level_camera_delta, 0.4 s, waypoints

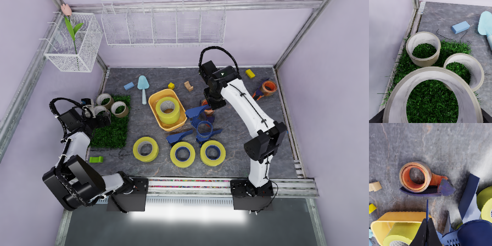R 115 671 370, 2 99 16, 35 14 -93, 3. L -461 739 348, -7 68 73, 99 -2 11, 87. Camera 851, -3 93 38, 100 3 0

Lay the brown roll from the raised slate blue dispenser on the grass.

R500500500499499501497 L465532514505501503459
